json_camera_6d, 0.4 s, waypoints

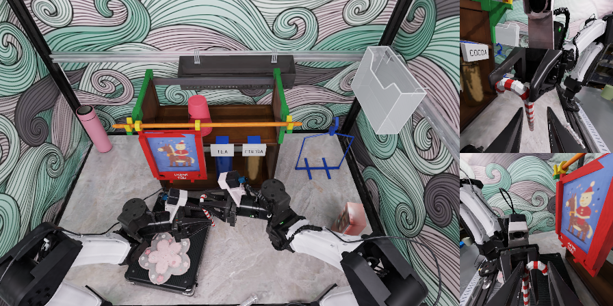R -63 124 712, -98 -13 14, 18 -67 72, 37. L -64 176 733, 99 -11 5, 11 63 -77, 36. Camera 880, -1 -65 -76
{"right": {"position": [-0.063, 0.124, 0.712], "rotation": [-0.002, -0.728, -0.686, 0.185, -0.674, 0.715], "gripper": 0.037}, "left": {"position": [-0.064, 0.176, 0.733], "rotation": [-0.053, -0.767, -0.640, 0.106, 0.633, -0.767], "gripper": 0.036}}

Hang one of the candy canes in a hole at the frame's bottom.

{"right": {"position": [-0.063, 0.124, 0.712], "rotation": [-0.002, -0.726, -0.687, 0.185, -0.676, 0.714], "gripper": 0.000}, "left": {"position": [-0.062, 0.168, 0.735], "rotation": [-0.065, -0.767, -0.638, 0.121, 0.629, -0.768], "gripper": 0.036}}
